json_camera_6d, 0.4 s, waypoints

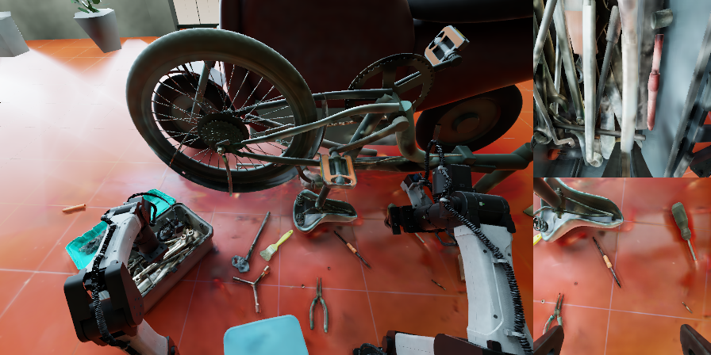R 383 122 663, 0 27 96, 100 -6 2, 94. L -359 274 798, 2 72 69, 78 42 -46, 7. Camera 887, -2 -69 -72
{"right": {"position": [0.383, 0.122, 0.663], "rotation": [-0.059, -0.962, 0.266, 0.998, -0.056, 0.018], "gripper": 0.094}, "left": {"position": [-0.359, 0.274, 0.798], "rotation": [0.620, -0.554, 0.555, 0.784, 0.418, -0.458], "gripper": 0.007}}

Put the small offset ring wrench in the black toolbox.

{"right": {"position": [0.383, 0.122, 0.662], "rotation": [-0.059, -0.962, 0.265, 0.998, -0.056, 0.018], "gripper": 0.094}, "left": {"position": [-0.370, 0.303, 0.835], "rotation": [0.624, -0.569, 0.536, 0.781, 0.435, -0.448], "gripper": 0.000}}
